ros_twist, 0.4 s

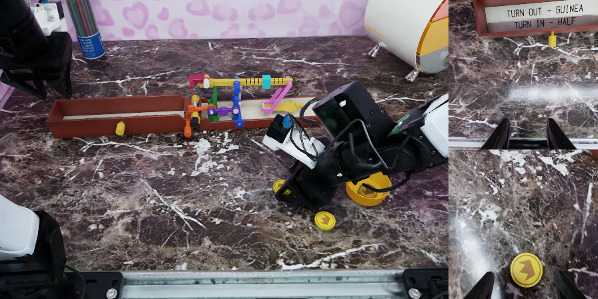R 193 -59 27, 32 54 -78, 86 -51 0, 58. L 249 316 193, 20 0 -98, 0 -100 0, 37. Camera -219 45 540, 70 1 -72, 0 -100 -2

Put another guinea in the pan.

right_twist: {linear: {x: 0.007, y: 0.013, z: -0.018}, angular: {x: 0.00, y: 0.00, z: 0.00}}
right_gripper: {position: 0.058}
left_twist: {linear: {x: 0.000, y: 0.000, z: 0.000}, angular: {x: 0.00, y: 0.00, z: 0.00}}
left_gripper: {position: 0.037}
